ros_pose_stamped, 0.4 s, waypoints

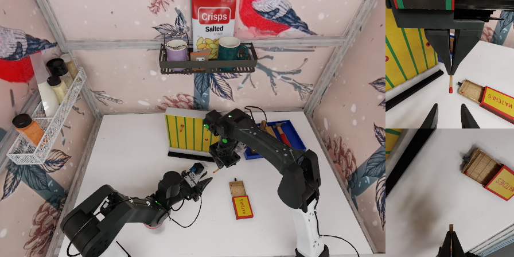R 320 -44 148, -5 7 -100, -82 -57 0, 3. L 285 9 133, 56 -79 -25, -81 -58 0, 29. Camera -121 64 888, 65 0 -76, -2 -100 -1
right_pose: {position: {x: 0.3203, y: -0.0444, z: 0.1482}, orientation: {x: -0.884, y: 0.465, z: 0.039, w: 0.018}}
right_gripper: {position: 0.0030}
left_pose: {position: {x: 0.2845, y: 0.0092, z: 0.1335}, orientation: {x: 0.702, y: -0.361, z: 0.546, w: 0.281}}
left_gripper: {position: 0.0290}

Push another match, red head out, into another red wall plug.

right_pose: {position: {x: 0.3203, y: -0.0444, z: 0.1482}, orientation: {x: -0.884, y: 0.465, z: 0.039, w: 0.019}}
right_gripper: {position: 0.0000}
left_pose: {position: {x: 0.3005, y: -0.0177, z: 0.1369}, orientation: {x: 0.702, y: -0.363, z: 0.542, w: 0.285}}
left_gripper: {position: 0.0296}
